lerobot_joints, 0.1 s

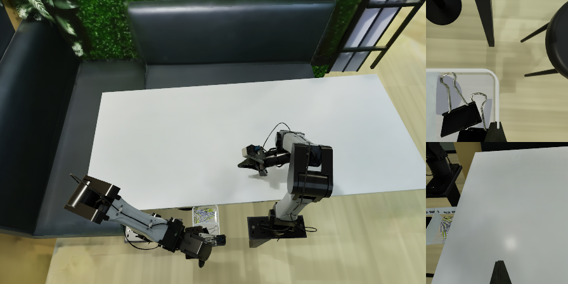R joints -8 96 46 -61 -64 -112, 214 -106 97, -4 92 -40, 100 2 -4, 0. L joints -113 63 14 -19 -10 -23, -48 39 -14, 2 -41 -91, -100 -4 0, 2. Camera -134 -10 965, 46 1 -89, -2 -100 -2
{"right_j1.pos": -8.1, "right_j2.pos": 96.3, "right_j3.pos": 45.5, "right_j4.pos": -61.4, "right_j5.pos": -64.4, "right_j6.pos": -111.8, "right_grip.pos": 0, "left_j1.pos": -112.9, "left_j2.pos": 63.0, "left_j3.pos": 13.5, "left_j4.pos": -18.5, "left_j5.pos": -10.0, "left_j6.pos": -23.1, "left_grip.pos": 2}

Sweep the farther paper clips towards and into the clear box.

{"right_j1.pos": -8.0, "right_j2.pos": 95.8, "right_j3.pos": 45.9, "right_j4.pos": -61.8, "right_j5.pos": -65.2, "right_j6.pos": -112.0, "right_grip.pos": 0, "left_j1.pos": -112.9, "left_j2.pos": 63.0, "left_j3.pos": 13.5, "left_j4.pos": -18.5, "left_j5.pos": -10.0, "left_j6.pos": -23.1, "left_grip.pos": 0}
